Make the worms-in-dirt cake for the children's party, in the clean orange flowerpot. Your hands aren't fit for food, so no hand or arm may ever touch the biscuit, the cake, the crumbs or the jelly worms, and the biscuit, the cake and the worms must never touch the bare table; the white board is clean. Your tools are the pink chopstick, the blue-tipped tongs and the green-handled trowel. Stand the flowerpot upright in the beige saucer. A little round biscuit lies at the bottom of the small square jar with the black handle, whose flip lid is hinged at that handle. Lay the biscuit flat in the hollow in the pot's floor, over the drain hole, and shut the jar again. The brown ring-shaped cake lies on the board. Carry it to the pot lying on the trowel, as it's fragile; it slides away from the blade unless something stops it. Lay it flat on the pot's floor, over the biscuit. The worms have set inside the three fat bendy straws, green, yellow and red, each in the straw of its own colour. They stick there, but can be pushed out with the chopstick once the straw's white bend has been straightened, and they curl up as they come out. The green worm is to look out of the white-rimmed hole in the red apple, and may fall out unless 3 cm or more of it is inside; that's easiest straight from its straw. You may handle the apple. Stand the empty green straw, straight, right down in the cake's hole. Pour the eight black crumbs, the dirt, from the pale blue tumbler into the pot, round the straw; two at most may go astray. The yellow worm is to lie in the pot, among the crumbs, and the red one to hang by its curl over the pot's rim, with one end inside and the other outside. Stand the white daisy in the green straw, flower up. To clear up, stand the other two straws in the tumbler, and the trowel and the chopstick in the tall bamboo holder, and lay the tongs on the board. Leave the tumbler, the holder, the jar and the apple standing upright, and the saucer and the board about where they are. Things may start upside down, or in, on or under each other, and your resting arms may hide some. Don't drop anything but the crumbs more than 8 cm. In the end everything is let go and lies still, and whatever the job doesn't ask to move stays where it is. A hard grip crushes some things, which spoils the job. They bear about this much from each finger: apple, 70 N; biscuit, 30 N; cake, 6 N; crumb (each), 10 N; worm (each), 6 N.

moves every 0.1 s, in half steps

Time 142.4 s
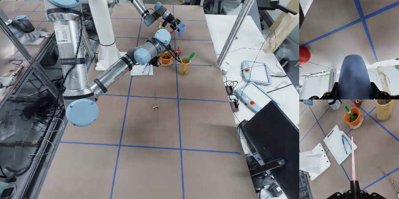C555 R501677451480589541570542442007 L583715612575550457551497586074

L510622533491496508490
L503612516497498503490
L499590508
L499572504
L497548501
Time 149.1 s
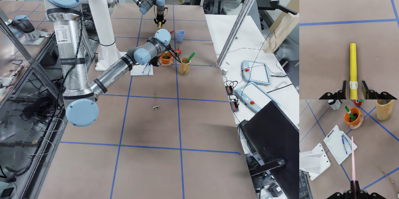C555 R501677451480589541570542442007 L535745683503597525599500486038

L499530502
L499518502
L500510500
L500506500500498500462
L500504500500498500462
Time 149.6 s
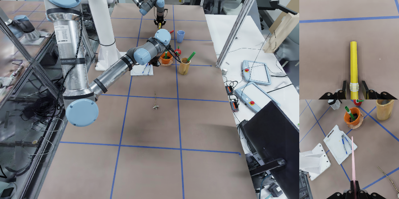C555 R501677451480589541570542442007 L535749683503597525599500487038

L500502500500498500462
hold
L500500500500500500478
L500500500500500500480
L500500500500500500480
L500500500500500500480
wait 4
L500480500
L500458500
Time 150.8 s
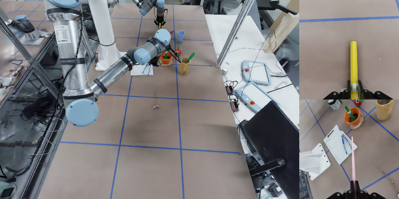C555 R501677451480589541570542442007 L535749683503597525599500487020

L499418497
L499384497
L496360473498502499490
L494346449496502499490
L491360404490504499490
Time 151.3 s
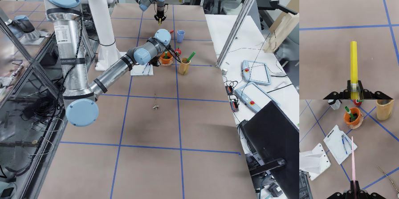C555 R501677451480589541570542442007 L534732680503597525599500487020

L487378366488504498490
L484402332484506499490
L483418308482506498490
L480432294482506498490
L480438288482506498490
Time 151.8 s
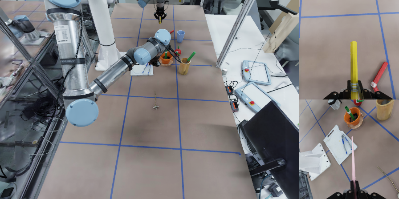C555 R501677451480589541570542442007 L532718656505598517599498485020

L479442285480506497490
L477444285479506499490
L477444283479506499490
L477444283479506499490
L477444283479506499490
